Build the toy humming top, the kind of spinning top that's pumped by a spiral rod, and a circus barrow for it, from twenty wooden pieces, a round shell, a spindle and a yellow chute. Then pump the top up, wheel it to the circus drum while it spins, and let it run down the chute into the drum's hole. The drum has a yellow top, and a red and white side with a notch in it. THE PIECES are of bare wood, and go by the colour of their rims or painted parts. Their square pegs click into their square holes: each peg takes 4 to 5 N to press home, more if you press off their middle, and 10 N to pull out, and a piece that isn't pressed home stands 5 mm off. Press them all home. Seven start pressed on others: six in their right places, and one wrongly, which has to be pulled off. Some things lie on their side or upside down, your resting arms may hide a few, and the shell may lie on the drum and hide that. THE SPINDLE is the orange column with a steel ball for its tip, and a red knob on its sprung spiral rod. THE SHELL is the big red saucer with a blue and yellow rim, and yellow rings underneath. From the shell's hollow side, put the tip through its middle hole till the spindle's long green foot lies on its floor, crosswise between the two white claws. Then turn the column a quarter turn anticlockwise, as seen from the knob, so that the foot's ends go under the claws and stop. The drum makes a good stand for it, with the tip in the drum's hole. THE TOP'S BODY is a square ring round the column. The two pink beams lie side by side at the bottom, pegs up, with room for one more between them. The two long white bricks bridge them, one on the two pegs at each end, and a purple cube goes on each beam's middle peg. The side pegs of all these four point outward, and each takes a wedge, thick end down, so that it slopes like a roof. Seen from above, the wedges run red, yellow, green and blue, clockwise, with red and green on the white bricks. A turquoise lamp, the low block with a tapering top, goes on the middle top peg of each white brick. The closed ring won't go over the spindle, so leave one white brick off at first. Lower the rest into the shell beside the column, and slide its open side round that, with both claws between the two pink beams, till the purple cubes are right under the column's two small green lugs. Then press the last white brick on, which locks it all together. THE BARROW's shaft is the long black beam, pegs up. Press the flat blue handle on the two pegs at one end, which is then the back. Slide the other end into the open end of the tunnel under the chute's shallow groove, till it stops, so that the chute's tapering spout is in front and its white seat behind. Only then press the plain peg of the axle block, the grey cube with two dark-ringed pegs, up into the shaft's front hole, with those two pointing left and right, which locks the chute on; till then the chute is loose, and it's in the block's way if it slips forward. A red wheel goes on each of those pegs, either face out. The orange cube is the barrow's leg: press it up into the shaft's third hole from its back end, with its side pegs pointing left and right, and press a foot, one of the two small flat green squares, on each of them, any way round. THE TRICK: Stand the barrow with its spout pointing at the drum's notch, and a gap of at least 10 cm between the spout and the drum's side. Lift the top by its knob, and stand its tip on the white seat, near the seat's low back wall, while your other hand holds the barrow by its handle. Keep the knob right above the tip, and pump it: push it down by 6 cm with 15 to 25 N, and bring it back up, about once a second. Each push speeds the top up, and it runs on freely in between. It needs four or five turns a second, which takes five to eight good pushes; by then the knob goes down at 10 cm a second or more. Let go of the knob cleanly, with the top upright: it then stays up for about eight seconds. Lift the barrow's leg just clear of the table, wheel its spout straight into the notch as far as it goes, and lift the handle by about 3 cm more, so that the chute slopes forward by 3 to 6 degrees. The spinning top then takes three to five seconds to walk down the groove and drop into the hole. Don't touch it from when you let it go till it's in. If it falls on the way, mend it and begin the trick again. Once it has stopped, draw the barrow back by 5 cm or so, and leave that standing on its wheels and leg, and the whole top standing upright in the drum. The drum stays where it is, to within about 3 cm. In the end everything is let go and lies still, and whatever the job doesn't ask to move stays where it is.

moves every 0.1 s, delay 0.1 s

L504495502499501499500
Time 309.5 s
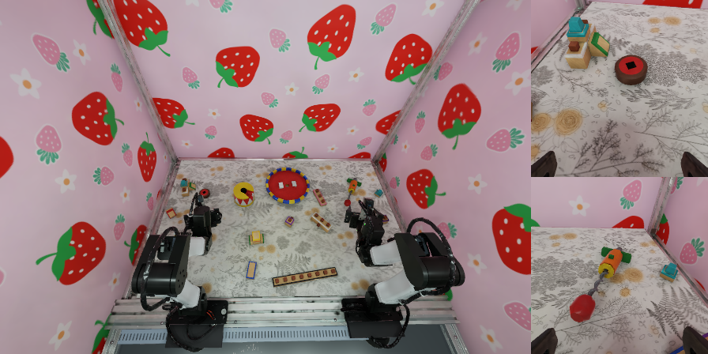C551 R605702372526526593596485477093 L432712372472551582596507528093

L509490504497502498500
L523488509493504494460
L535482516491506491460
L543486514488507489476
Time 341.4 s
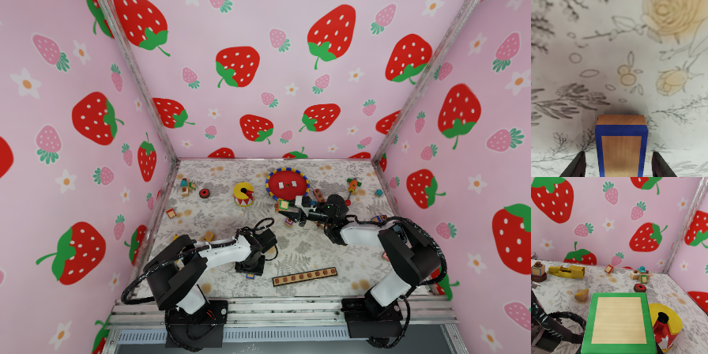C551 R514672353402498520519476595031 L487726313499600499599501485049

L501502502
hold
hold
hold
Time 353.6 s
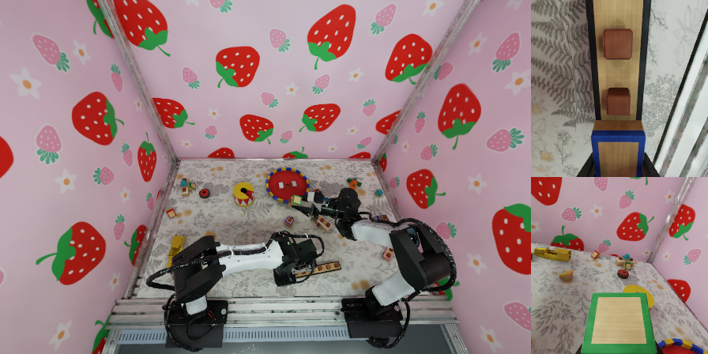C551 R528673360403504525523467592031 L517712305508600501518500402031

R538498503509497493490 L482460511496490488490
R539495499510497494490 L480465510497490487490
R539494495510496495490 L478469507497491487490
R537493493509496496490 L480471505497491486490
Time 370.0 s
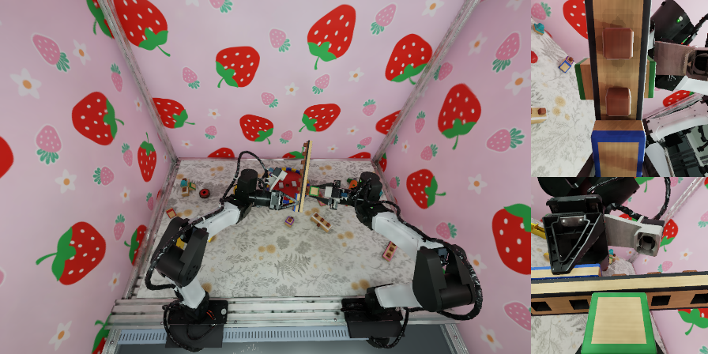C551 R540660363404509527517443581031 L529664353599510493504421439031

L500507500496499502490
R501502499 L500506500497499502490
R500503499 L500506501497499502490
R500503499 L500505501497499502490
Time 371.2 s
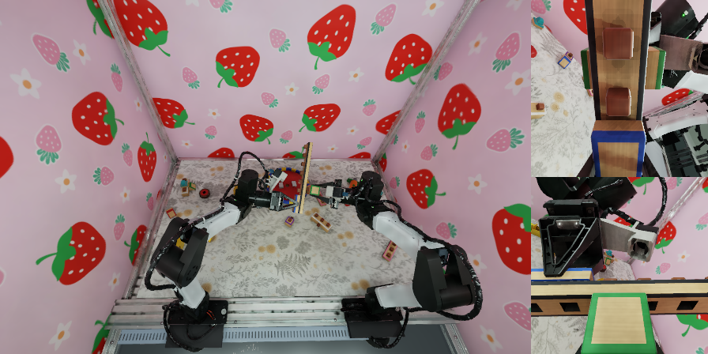C551 R541659363404508527517442580031 L529665352599511492504419442031

R496506496 L500502503
R496505496 L500501503
R496504496 L500500503
R496504495 L500500503
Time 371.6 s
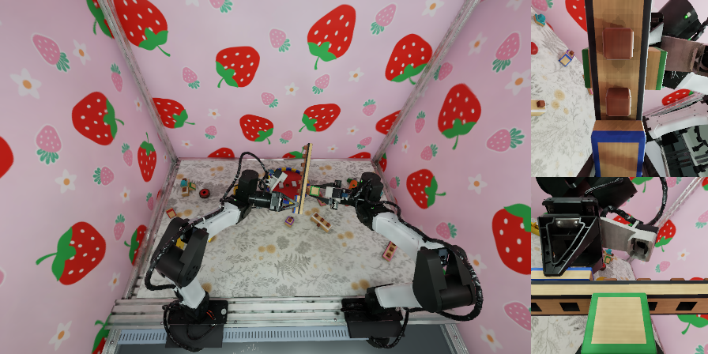C551 R541660363404509528518442580031 L529666352599512492505418443031

R496504495 L501500503
R496504495 L501499503
R496503496 L501499503
R496503496 L501499503
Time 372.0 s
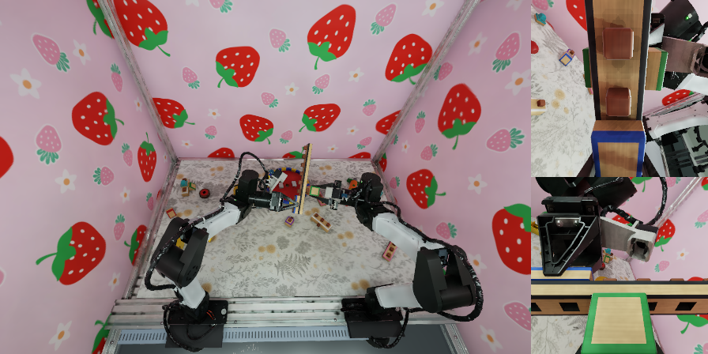C551 R541660363404509528518442579031 L529666352599512492505418443031

R496503496 L501499503
R496503496 L501499503
R496503496 L501499503
R496503496 L501499503
R496503496 L501499503
R502503497498497501490 L501499503
R507503498498496502490 L501499503
R510502499498496503490 L501499503
R510503500498496502490 L500499503
R508508500497498501490 L499498504
R506514501496500500490 L498498505
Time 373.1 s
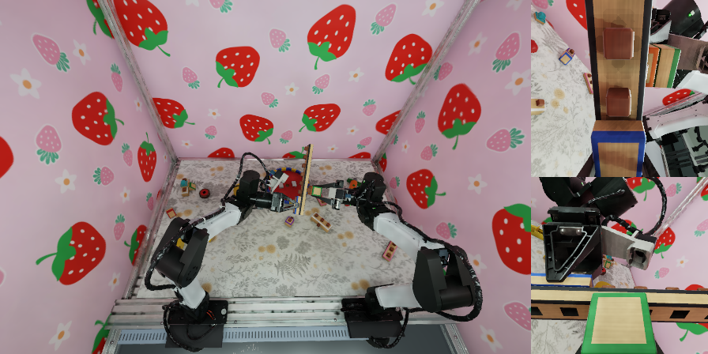C551 R542658361403506524516440578031 L530666352599513492506418443031

R506518501495501500490 L497498505
R506519501495501500490 L497498504
R506519502493501500490 L498497504
R506519503492502500490 L498496504
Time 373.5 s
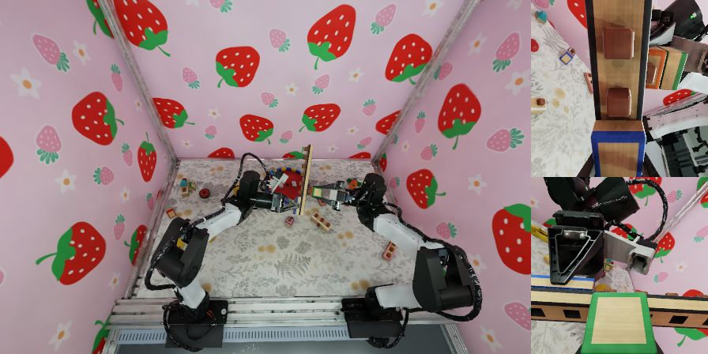C551 R542657360403504522515437576031 L530667352599513492507418444031

R504519505491503499490 L498495504502500498490
R503521508490505499490 L498493503503500498490
R504522509489505499490 L499492501503501498490
R506522511489506498490 L499492501503501498490
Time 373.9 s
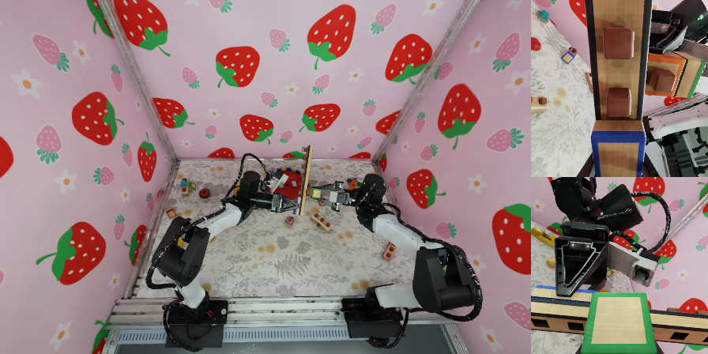C551 R540656358402502519513435575031 L530668352599513492507417444031

R508523512488507498490 L499493501502501498490
R509524512488507498490 L499493500
R509524513488507498490 L499494500
R509524513488507498490 L499496500
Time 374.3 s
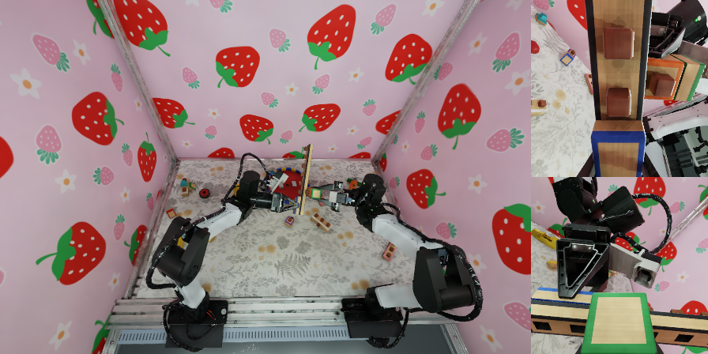C551 R540656358402502519513435575031 L530667352599512492505418443031

R508523511488506498490 L500497500
R507520510490505498490 L500497500
R505516508492504499490 L501497500
R504514506493504499490 L501496498
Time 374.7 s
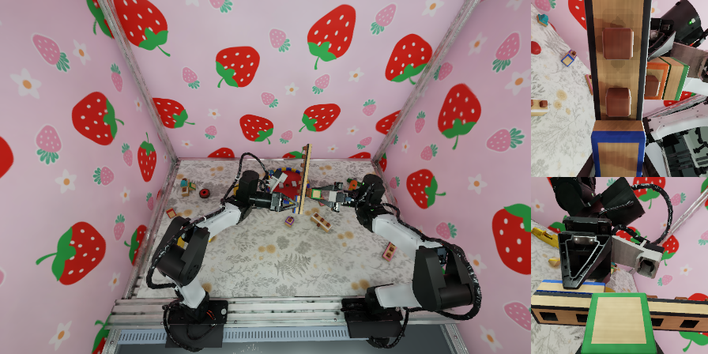C551 R542660361403505523515441579031 L529667353599512492506418443031

R501506502497501500490 L502497498
R500495499 L502497499
R499492498503499501490 L501497500
R499492498504499501490 L500498501
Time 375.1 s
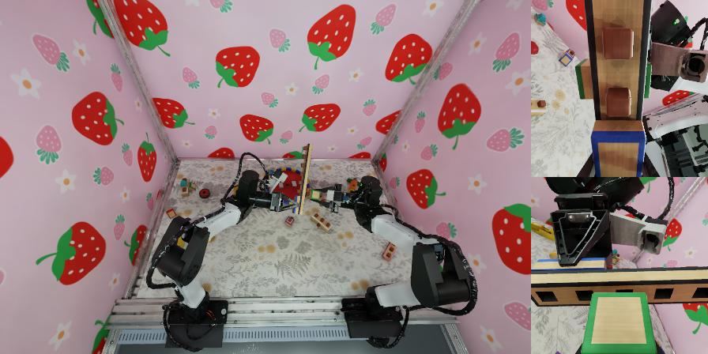C551 R542664361403508525517446582031 L529666352599512492505418443031

R499492498504499501490
R499492498504499500490
R499493498503499500490
R499494498
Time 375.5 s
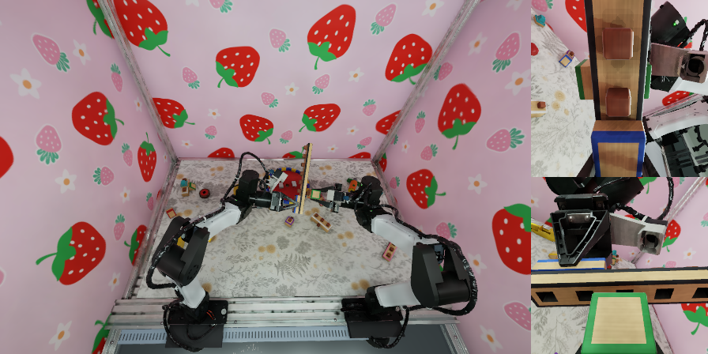C551 R542664362403507525517445582031 L529666353599512492505418443031

R499494498
R499495498
R499496499
R500497499
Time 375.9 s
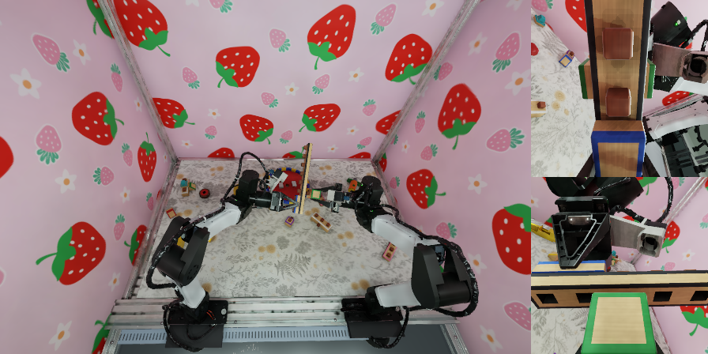C551 R542663361403507525517444581031 L529666353599512492505418443031

hold
hold
hold
hold
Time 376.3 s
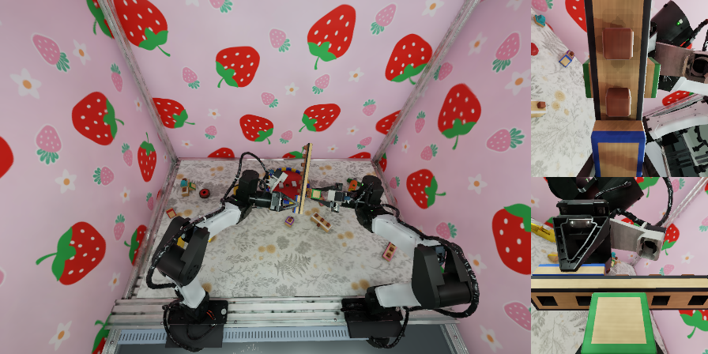C551 R542662361403507524516443580031 L529666353599512492505418443031

hold
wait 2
R499500503
R499499505
R499500504
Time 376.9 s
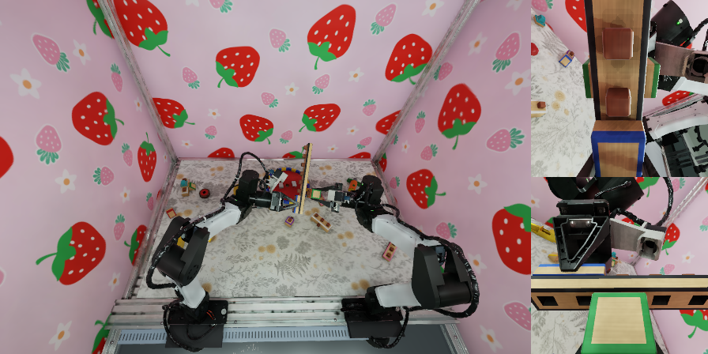C551 R542661361403506524516442580031 L529666353599512492505418443031

R499503504
R497506503
R496506503
R495505504
R494505504
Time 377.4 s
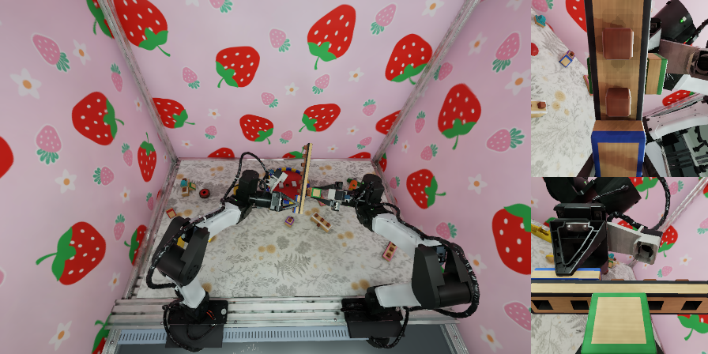C551 R542660361403506524516442580031 L529666353599512492505418443031

R495506505
R497507505
R497507505
R497507505
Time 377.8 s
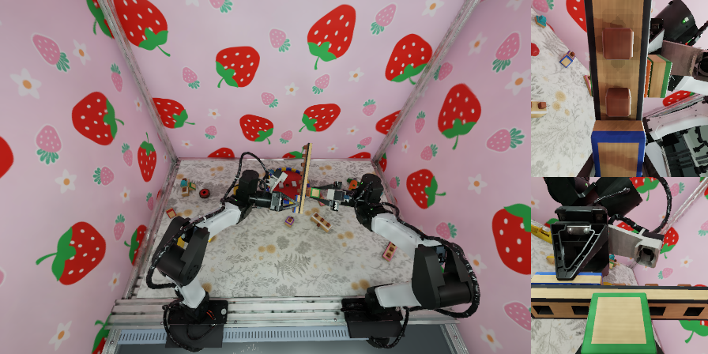C551 R541660361403506524516441579031 L529666353599512492505418442031

R497507505
R497507505
R498507505
R498505503
R499503502 L501499498
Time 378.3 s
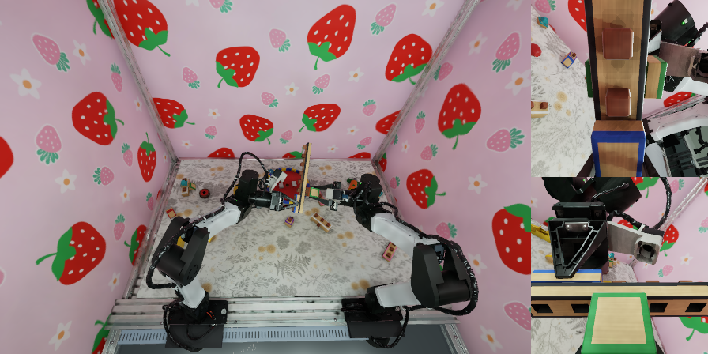C551 R541662362403507525516443580031 L529666353599512493506418443031

L501499498
L501499497
L501499497
L501499497
R504501500500499500490 L501499497
R507502500 L501499497
R509502499500498500490 L501499498
R510501499 L501499498
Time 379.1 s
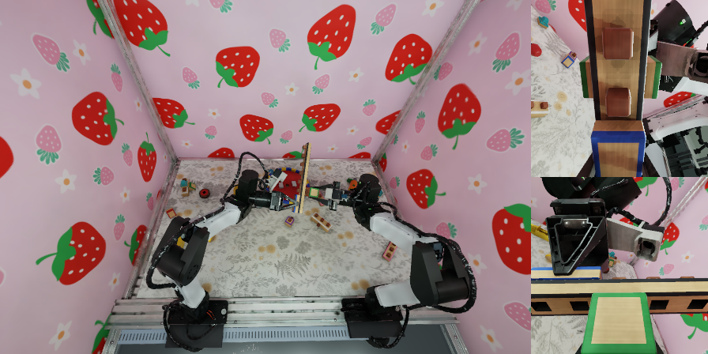C551 R541662363403507524516443581031 L529666353599512493506418443031

R510502499
R509503501
R508502500 L499500502
R506500499 L499500503
